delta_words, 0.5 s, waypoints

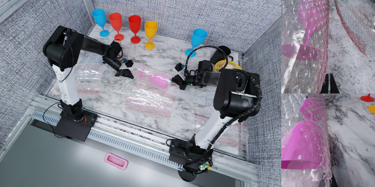R 187 668 418, -75 53 39, 48 3 88, 2. L -54 673 438, 75 56 -36, -43 -1 -90, 1. Camera 710, 0 90 44, 100 0 0

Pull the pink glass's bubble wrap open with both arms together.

R right 2 down 3 tipright 1 close 2 L left 6 up 1 near 14 cw 1 tipright 1 close 1
